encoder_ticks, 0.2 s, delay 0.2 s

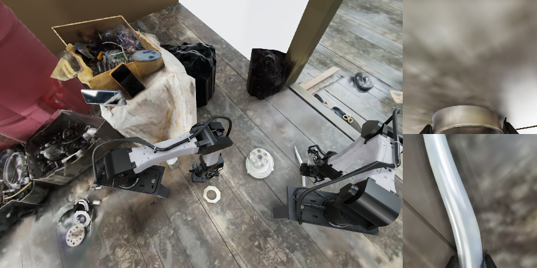R joints -33 194 79 38 -10 -32, 259 -439 17, 30 2 -96, 1 -100 -2, 21. L joints -56 194 90 -6 -7 23, 134 159 18, -6 35 -94, -99 -17 0, 54. Camera -78 11 1001, 44 14 -89, 17 -98 -7
1674,4252,2949,2478,1938,1684,21,1413,4252,3071,1983,1963,2310,54

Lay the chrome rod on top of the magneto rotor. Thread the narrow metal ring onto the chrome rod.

1705,4140,2795,2503,1939,1646,0,1346,4128,2895,2101,1915,2245,14
